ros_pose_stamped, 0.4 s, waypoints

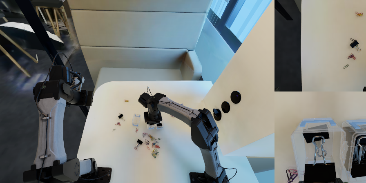R 291 -7 70, -1 0 -100, 14 -99 -1, 32. L 276 357 316, 47 0 -88, 2 -100 1, 92. Camera -87 72 846, 63 2 -78, 5 -100 1
right_pose: {position: {x: 0.2905, y: -0.0071, z: 0.0700}, orientation: {x: -0.998, y: -0.070, z: 0.004, w: 0.003}}
right_gripper: {position: 0.0322}
left_pose: {position: {x: 0.2759, y: 0.3566, z: 0.3157}, orientation: {x: 0.970, y: 0.013, z: 0.244, w: 0.003}}
left_gripper: {position: 0.0921}

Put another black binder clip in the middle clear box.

right_pose: {position: {x: 0.2905, y: -0.0072, z: 0.0694}, orientation: {x: -0.998, y: -0.070, z: 0.004, w: 0.002}}
right_gripper: {position: 0.0448}
left_pose: {position: {x: 0.2759, y: 0.3566, z: 0.3157}, orientation: {x: 0.970, y: 0.013, z: 0.245, w: 0.003}}
left_gripper: {position: 0.0922}
